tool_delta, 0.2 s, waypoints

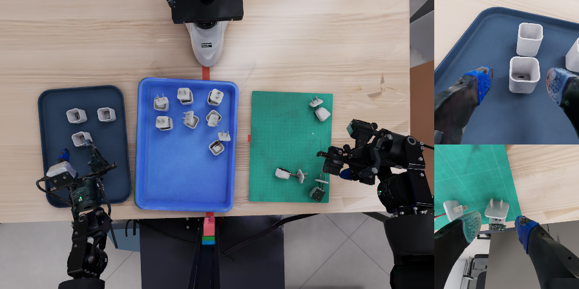R 296 664 -84, -13 94 -32, 96 4 -27, 38. L -331 672 -23, -35 37 86, 93 0 37, 53. Camera 724, 2 100 -3, 100 -2 0

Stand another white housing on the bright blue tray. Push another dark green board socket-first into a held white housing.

R500496535500497500501 L476505520498499500499
